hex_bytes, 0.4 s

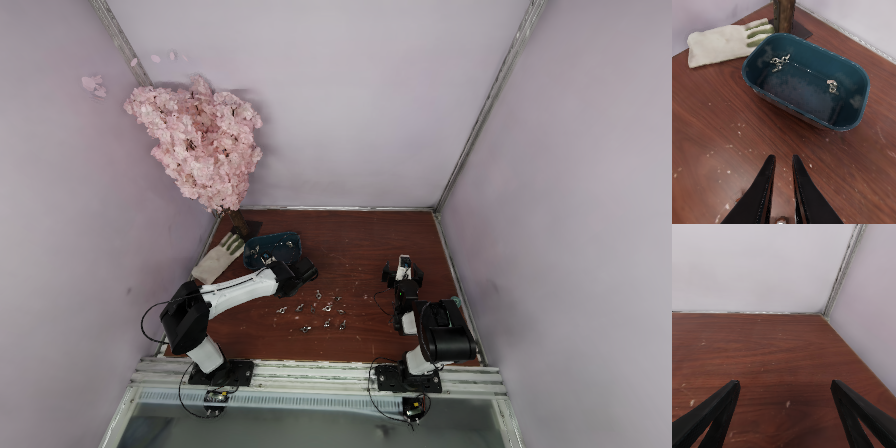R 245 820 456, 16 22 96, 99 -7 -15, 93. L -226 806 410, -40 72 57, 77 -7 63, 19. Camera 930, -1 77 63, 100 1 0

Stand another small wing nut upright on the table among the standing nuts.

80080080080080080001999D8579BA8C1889666CBA
